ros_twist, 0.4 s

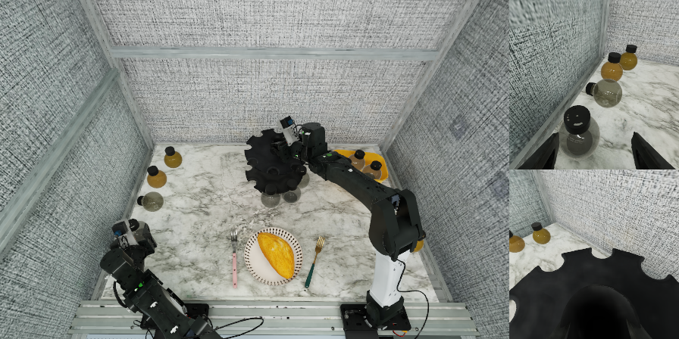R 518 -17 252, 69 61 -39, 66 -75 -1, 38. L 221 452 144, 91 33 -25, 36 -93 5, 68. Camera -126 66 888, 63 0 -77, 0 -100 0

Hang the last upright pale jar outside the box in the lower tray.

right_twist: {linear: {x: 0.000, y: 0.000, z: 0.000}, angular: {x: 0.00, y: 0.00, z: 0.00}}
right_gripper: {position: 0.032}
left_twist: {linear: {x: -0.001, y: 0.073, z: -0.018}, angular: {x: 0.01, y: -0.01, z: 0.03}}
left_gripper: {position: 0.068}
